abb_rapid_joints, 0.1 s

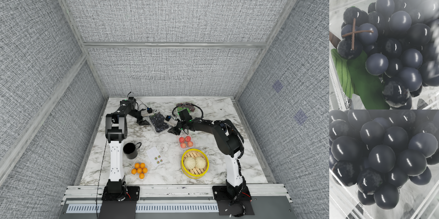R joints 31 122 78 -9 -26 -30, 402 23 29, 23 65 -73, 94 -35 -2, 47. L joints 0 140 113 -61 45 87, 474 181 37, 2 -71 -71, -100 -3 0, 71. Camera -114 69 889, 63 -1 -77, -1 -100 0
T_ROB_R: MoveAbsJ [30.6,122.2,78.0,-8.9,-26.0,-29.7], vmax, fine, tool0;
T_ROB_R: g_MoveTo 46.7;
T_ROB_L: MoveAbsJ [-0.2,140.5,112.9,-60.5,44.9,87.2], vmax, fine, tool0;
T_ROB_L: g_MoveTo 70.7;

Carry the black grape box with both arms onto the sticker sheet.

T_ROB_R: MoveAbsJ [30.7,122.3,77.9,-7.1,-25.6,-28.6], vmax, fine, tool0;
T_ROB_R: g_MoveTo 46.0;
T_ROB_L: MoveAbsJ [-0.3,139.9,111.5,-58.9,44.4,85.7], vmax, fine, tool0;
T_ROB_L: g_MoveTo 69.0;
